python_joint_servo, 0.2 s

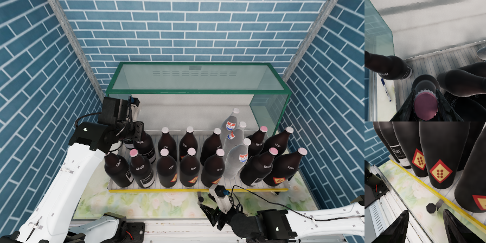R joints 92 47 18 -5 34 35, 88 -45 138, 55 69 -46, 70 -69 -20, 55. L joints -13 73 84 -59 0 0, 321 228 308, 66 -16 -73, -24 -97 0, 32. Camera -61 61 798, 65 -2 -76, -1 -100 1
right.servo_j([1.612, 0.814, 0.310, -0.090, 0.597, 0.610])
right.gripper.move(0.055)
left.servo_j([-0.234, 1.266, 1.460, -1.024, 0.005, 0.000])
left.gripper.move(0.032)

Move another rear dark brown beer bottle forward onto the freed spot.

left.servo_j([-0.237, 1.320, 1.473, -0.978, 0.001, -0.001])
left.gripper.move(0.000)
